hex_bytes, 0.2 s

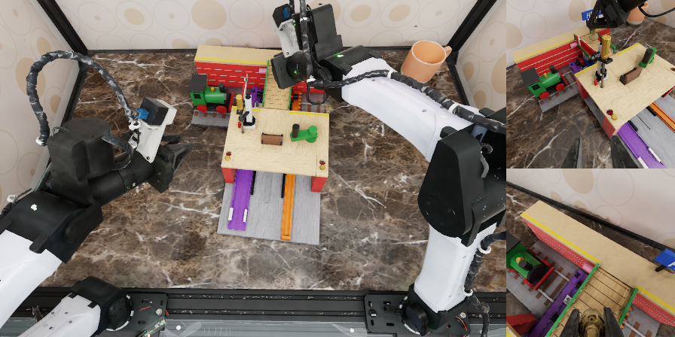R 49 522 517, -36 65 67, 88 0 47, 22. L -147 481 285, 53 49 69, 78 2 -62, 26. Camera 702, -2 90 44, 100 3 0

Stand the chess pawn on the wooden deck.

7EE7FE80E800800800CF8800800800800800800B5E
